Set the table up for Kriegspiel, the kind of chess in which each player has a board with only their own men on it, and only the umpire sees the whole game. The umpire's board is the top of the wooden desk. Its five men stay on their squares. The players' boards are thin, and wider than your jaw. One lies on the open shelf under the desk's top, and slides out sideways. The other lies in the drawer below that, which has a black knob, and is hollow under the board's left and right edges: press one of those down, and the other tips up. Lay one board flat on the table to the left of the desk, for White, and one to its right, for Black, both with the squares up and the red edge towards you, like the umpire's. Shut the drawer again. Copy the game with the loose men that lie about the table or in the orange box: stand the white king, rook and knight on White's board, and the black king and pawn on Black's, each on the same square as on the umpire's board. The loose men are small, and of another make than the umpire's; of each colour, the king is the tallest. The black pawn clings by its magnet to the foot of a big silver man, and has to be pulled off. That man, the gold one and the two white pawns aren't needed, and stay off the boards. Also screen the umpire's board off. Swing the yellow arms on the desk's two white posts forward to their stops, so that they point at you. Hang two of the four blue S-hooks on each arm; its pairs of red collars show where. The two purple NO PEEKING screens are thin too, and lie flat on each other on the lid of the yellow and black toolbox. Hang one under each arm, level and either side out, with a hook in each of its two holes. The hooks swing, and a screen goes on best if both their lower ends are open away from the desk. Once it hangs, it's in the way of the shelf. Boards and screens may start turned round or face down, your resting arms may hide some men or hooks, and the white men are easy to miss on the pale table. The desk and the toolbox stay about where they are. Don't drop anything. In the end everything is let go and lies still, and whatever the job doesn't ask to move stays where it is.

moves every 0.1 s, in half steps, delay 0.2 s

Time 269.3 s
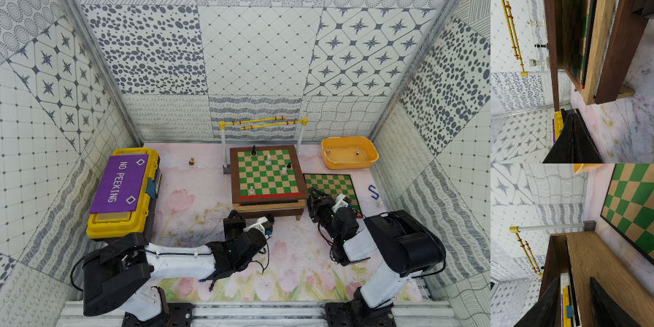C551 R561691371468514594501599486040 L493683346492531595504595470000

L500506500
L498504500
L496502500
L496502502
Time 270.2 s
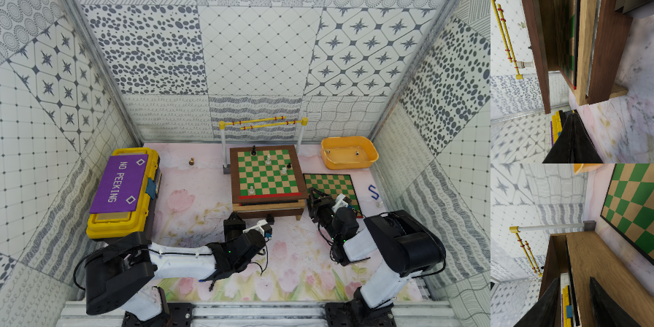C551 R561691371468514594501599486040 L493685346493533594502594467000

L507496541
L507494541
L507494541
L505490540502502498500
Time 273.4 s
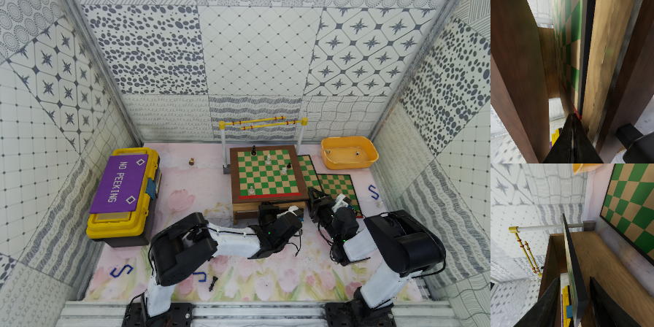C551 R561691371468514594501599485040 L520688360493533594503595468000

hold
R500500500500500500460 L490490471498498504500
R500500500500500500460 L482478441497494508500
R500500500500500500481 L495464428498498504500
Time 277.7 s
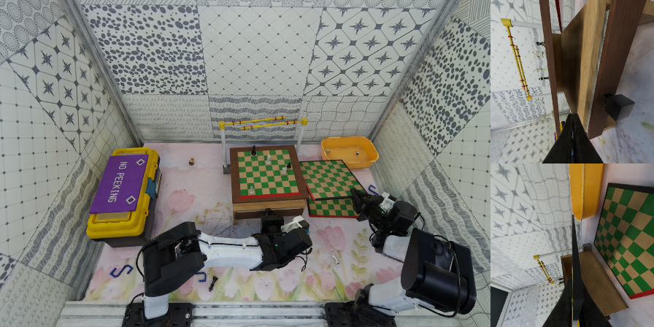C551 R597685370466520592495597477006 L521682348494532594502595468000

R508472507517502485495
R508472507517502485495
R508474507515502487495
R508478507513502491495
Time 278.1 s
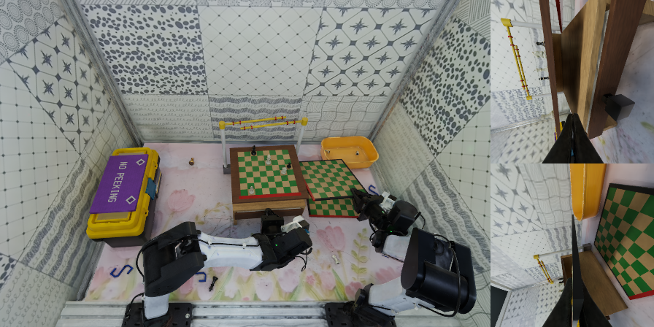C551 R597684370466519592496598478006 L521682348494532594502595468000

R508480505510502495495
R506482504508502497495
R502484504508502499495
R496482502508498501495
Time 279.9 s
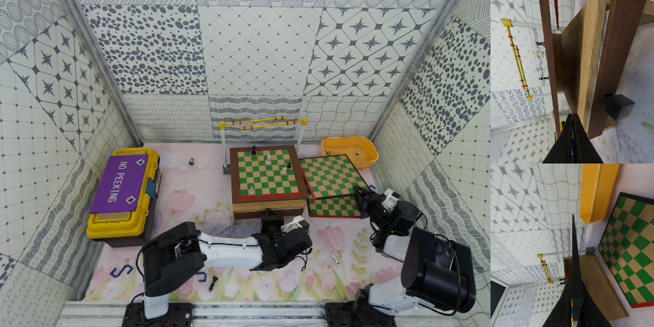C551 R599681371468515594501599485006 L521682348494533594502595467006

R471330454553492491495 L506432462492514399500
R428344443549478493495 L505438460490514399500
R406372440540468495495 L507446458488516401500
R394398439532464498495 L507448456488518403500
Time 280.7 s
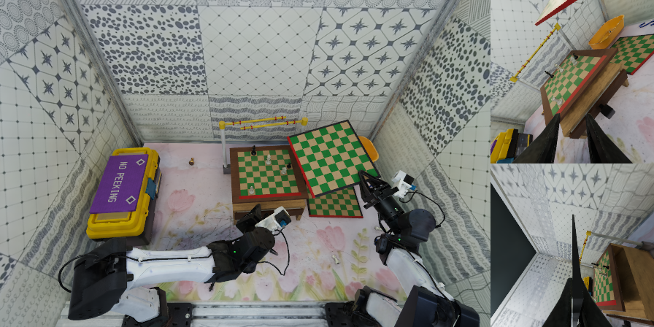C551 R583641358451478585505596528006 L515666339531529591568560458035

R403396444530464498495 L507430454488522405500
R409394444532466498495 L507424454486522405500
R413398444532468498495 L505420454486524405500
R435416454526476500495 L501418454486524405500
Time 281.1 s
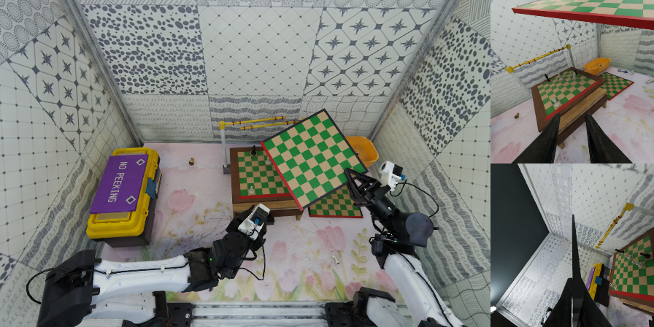C551 R566627349434467567500590544006 L512656333547514587584523451035

R452432463522484499495 L499418454486526405500
R479458479514494501495 L499416456484526407500
R493476490508500501495 L497416458484528407500
R502486498 L493412459484528407500
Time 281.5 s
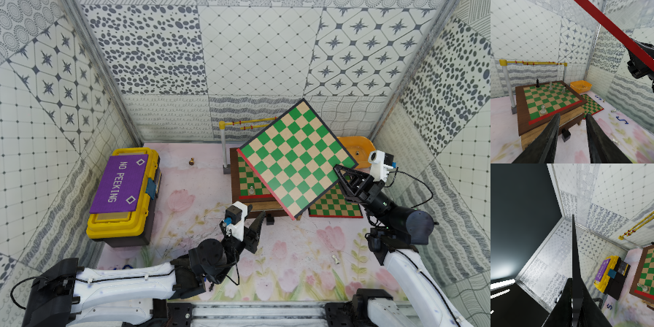C551 R554615341423460550493583555006 L510645328556495583581481444035

R502488498 L491414459484530407500
R502488498 L490416461484532407500
R502488498 L490418465484532407500
R502490500 L498430472484534413500
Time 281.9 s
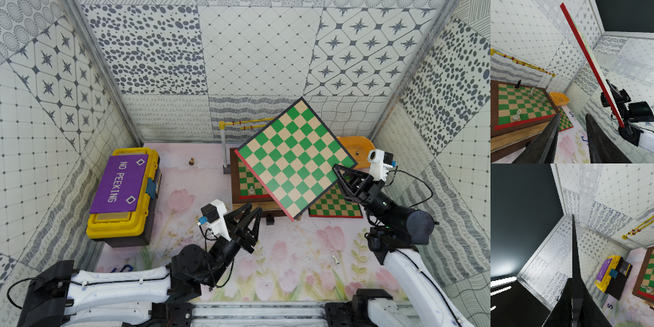C551 R553614341423460549492583556006 L507632324557475578558444440035

R502492502 L508440476485534419500
R504498506 L521458489488530441500
R504500506 L532468498491526457500
R504500506 L533460512498518474500
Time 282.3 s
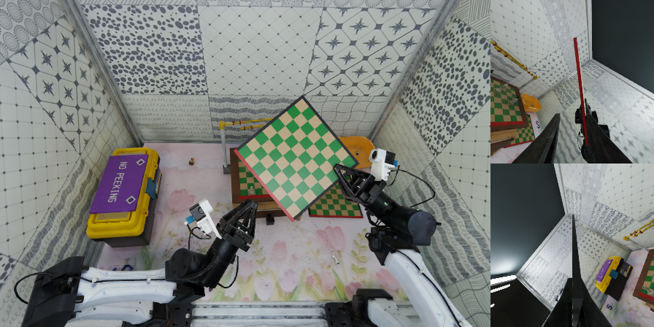C551 R553612340423459548493581558006 L506624322552460575526423441035

R502500504 L533454524501510486500
L525464518504506494500
L524480506504508500500
L526500496504510506500
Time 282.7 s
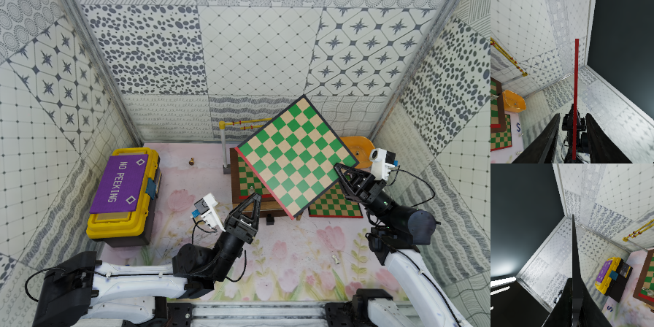C551 R554612341424459550493582557006 L508619325548454574508418444035

L526506496502508506500
L524506496502506506500
L524504496502506506500
L518500495504506506500
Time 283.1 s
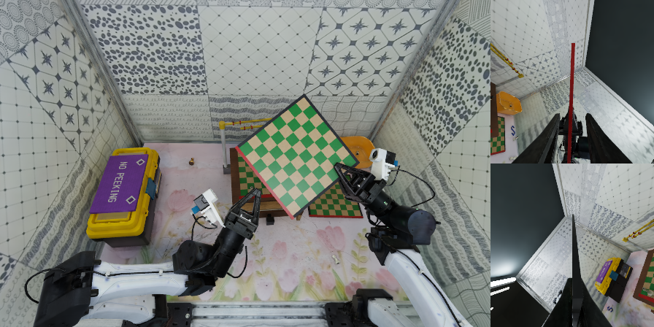C551 R554612341424459550493582557006 L509617325548453574506418443035

L512496495502504502500
L506498496
hold
hold
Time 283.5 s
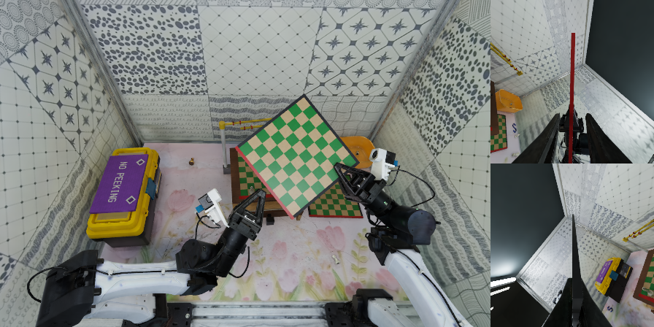C551 R554612341424459550493582557006 L511618325551453572506418442035

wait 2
L509498509500502502500
L519494517
L523490523
L520488527
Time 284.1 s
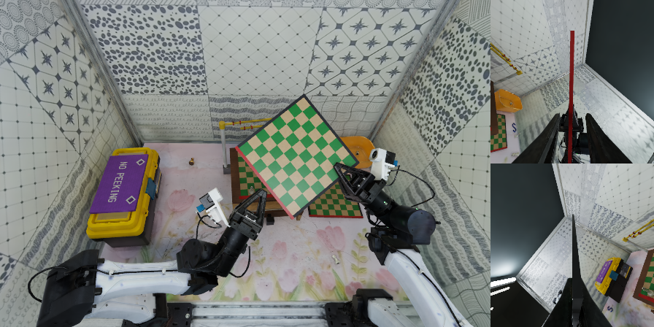C551 R554612341424459550493582557006 L512617325552453572506419442035

L516486527
L516484527
L512484527
L508482525500500498500
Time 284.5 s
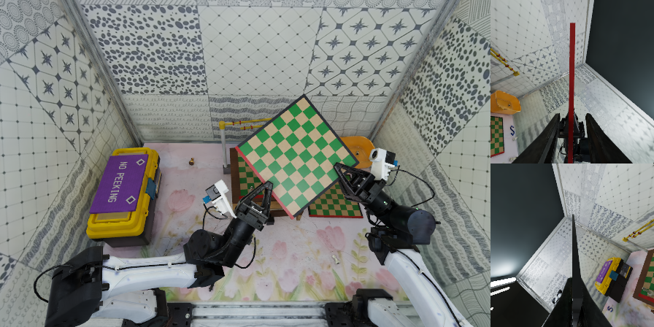C551 R554612341424459550493582557006 L515615330552453572507419442035

L505488516
L503496508
hold
hold
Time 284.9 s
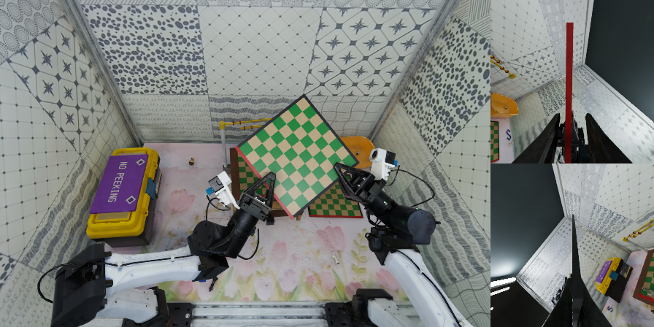C551 R554612341424459550493582557006 L517612333551453571506419442035

hold
hold
L498502502500498500464
L500500500500500500464
L500500500500500500486
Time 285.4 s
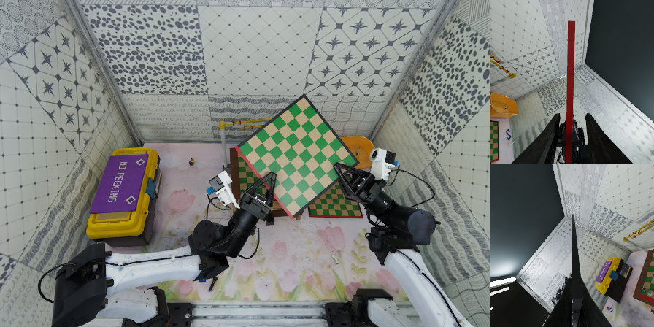C551 R554612341424459550493582557006 L517612333552453571506419442025

L500498498500500500495
L500498498500500500495
L500498498500500500495
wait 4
R500502500498500500531
R500502500498500500531
R500502500498500500523
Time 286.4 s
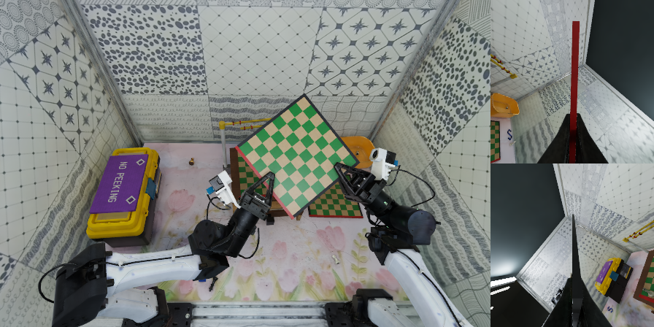C551 R554612341424458550493582557009 L517612334551453572507419442006

L496496500
L496494500
L496494500
L496494500
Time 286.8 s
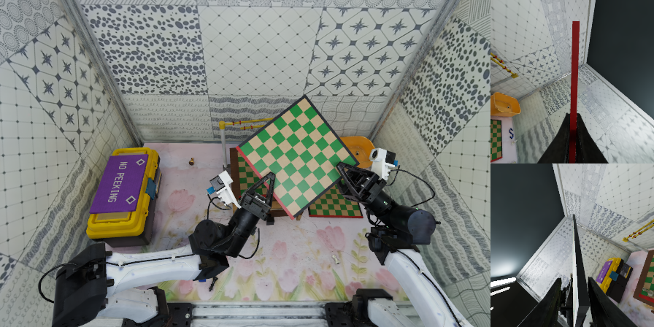C551 R554612341424459550493582557035 L517613334552454572507418443006

R514504471506494498500 L496494500
R528510444510488497500 L496494498
R543524455504496498500 L496494498
R546538475496500502500 L496494500
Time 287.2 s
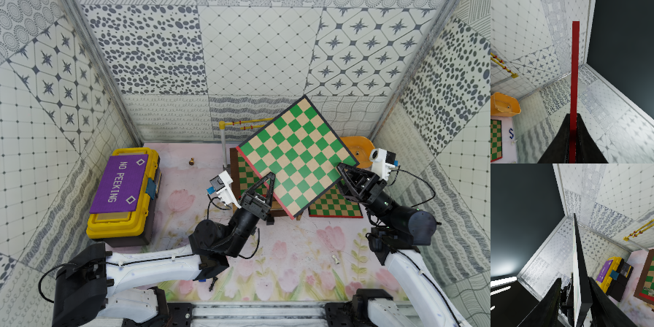C551 R555612339423458549493581558035 L517613334552454572507418443006

R525530486494498502500 L494494500
R510520493494496502500 L496494500
R500512494494494502500 L496496500
R500512498494496502500 L496496500
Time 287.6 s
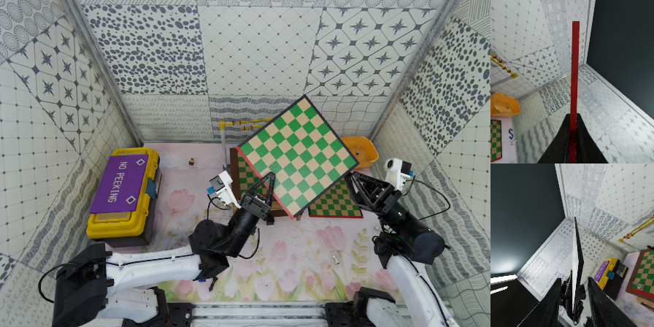C551 R562615336425458551494581559035 L517613334552454572507418443006

R498566526486504475494 L451512517491482485494
R495620554477512448494 L406530532480466475494
R498662562477516426500 L371564544472454470495
R504682558481516417500 L358596551464450472494
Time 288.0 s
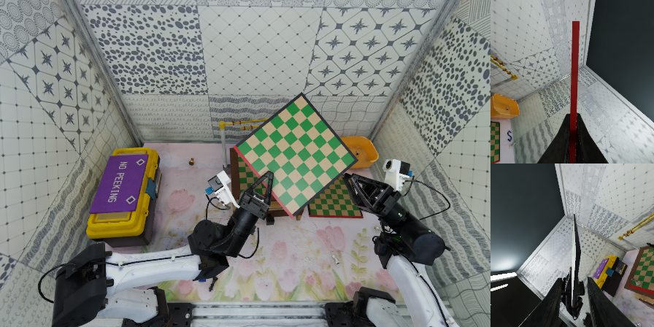C551 R561618336422463551498582558032 L514612334548453574506418444006

R513682543488506411500 L360618553462448473494
R520684529492498407500 L367626548461450475494
R535682518494490399500 L371630544463452476494
R547684511497486392500 L373630540463452478494
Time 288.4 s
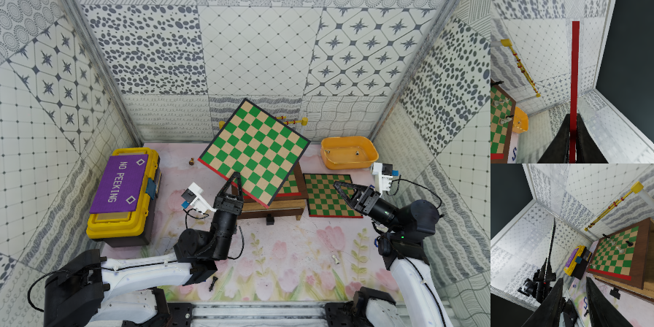C551 R562638344419495559531581550030 L494624341521460589507409458006

R564676502497476386500 L375630536465452476495
R580670497498468380500 L380634532467452478495
R597662490494458375500 L392648533465454482495
R611656483490448375500 L402660534463458486495
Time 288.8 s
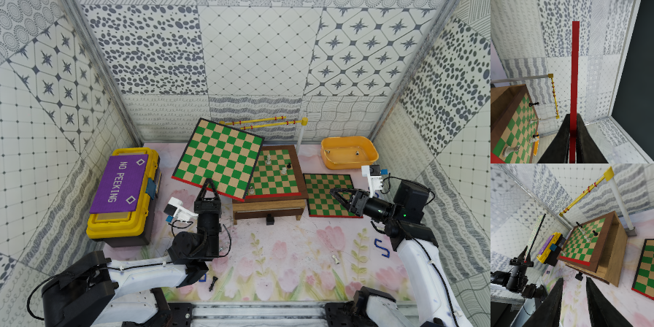C551 R568655350423525559558566548030 L474640348492475596505403475006

R624646474484440377500 L416672533461464489495
R630634468480436382500 L426684531458468493495
R631618464477434392500 L454694531454484497495
R625600464476438404500 L476694533452496499495
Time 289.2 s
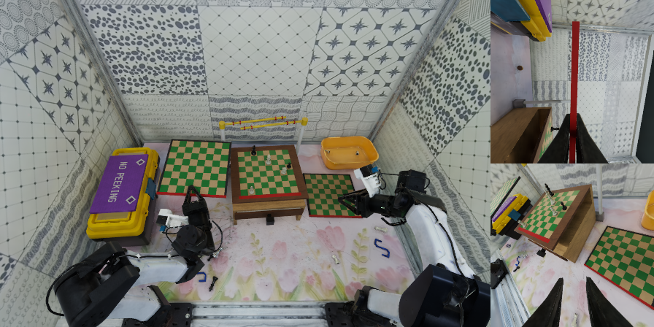C551 R584673353438563548576533556030 L459660355468491594501400491006

R619586464471442414500 L492672528456506497494
R618578466469446420500 L502650526460512495494
R620574474465450424500 L505606520470510494494
R622570480467452424500 L503576514478506495494
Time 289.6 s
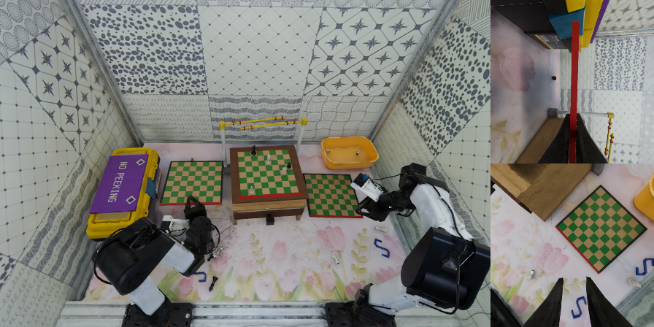C551 R603687352466590527566503575030 L454686361462511592502401513006

R617566488467454426500 L500552504484502497494
R613562491467454426500 L496542496488500501494
R595558494468458434500 L493536492490500503494
R574558495468460440500 L491532489490500503494
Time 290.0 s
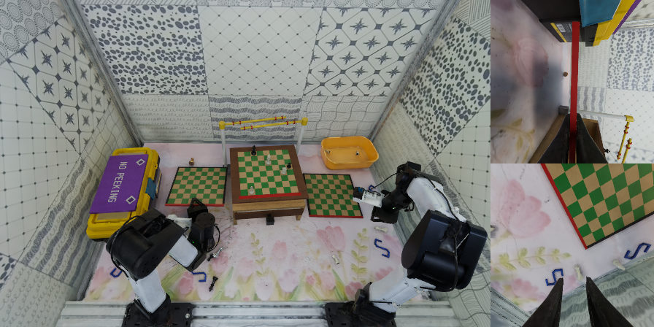C551 R620697351498600509547493588030 L455694364466519592499402520006

R541552487471470460500 L491526491492500501494
R516548477473478476500 L491524491492498501494
R506534476479488489500 L491524489492498503494
R500524476484492495500 L493522490492500503494
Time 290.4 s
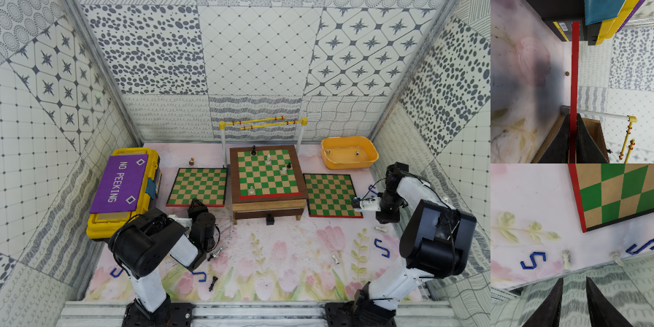C551 R629703353524597500528493596030 L455695364467520592499402521006

R499520478486496499500 L493518490494500504494
R495520478486498501500 L494510494
R493520478486498501500 L498504498
R493520478488498503500
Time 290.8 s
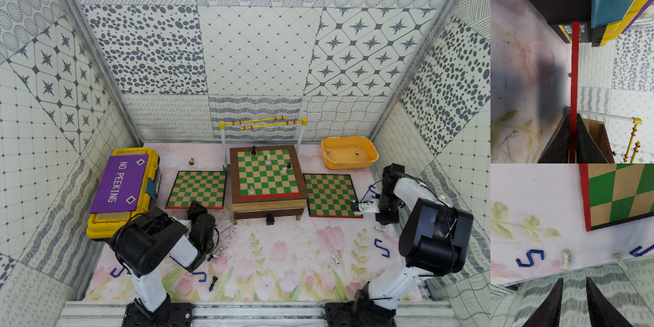C551 R630705352528596499525494597030 L455697363466522592500403524006

R493518480488498503500
R495512484490500503500
R497504490494500502500
R498500494
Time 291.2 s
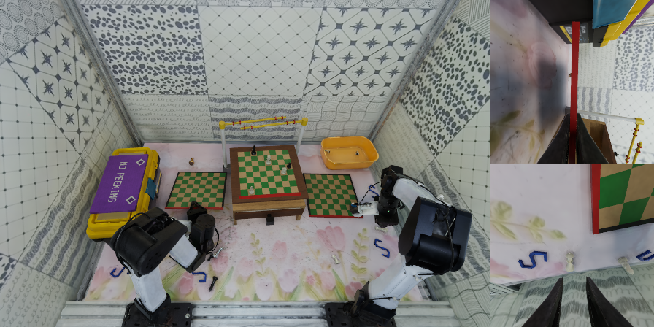C551 R630707351528596496524498597030 L454698363466523591500403524006

hold
hold
hold
hold
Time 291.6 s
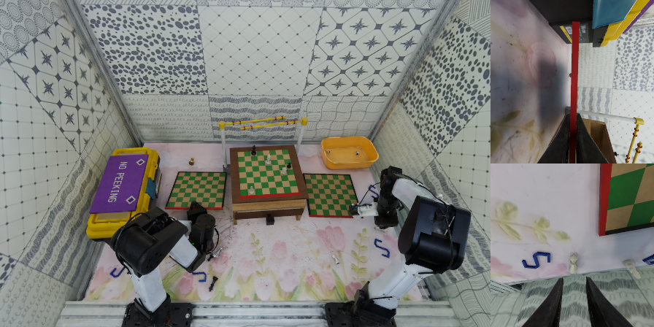C551 R630707350527596493524500597030 L454698363466523591500403524006

L500510502504498498494
L500522502508498495494
L498532500506498496494
L498528500506498496494
L498512502508498497494
L500510502506498496494
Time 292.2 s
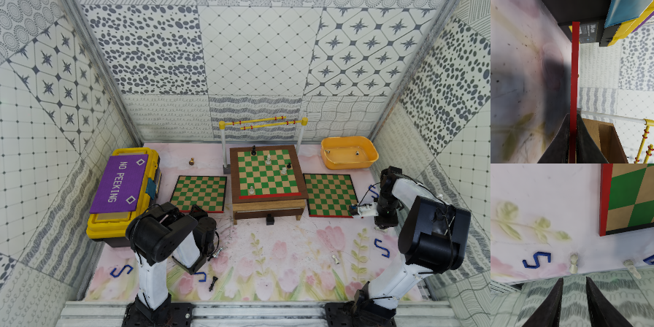C551 R630707349527596493524500597030 L454704363466524591502404526006

L500504502
hold
hold
hold
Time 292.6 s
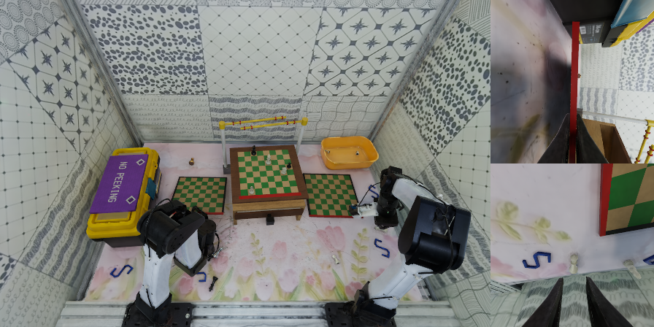C551 R630707349527596493524500597030 L454706363466523591501403525006

L500498502502498500540
L500498502502498500540
L500498502500498500540
L500498502500498500532
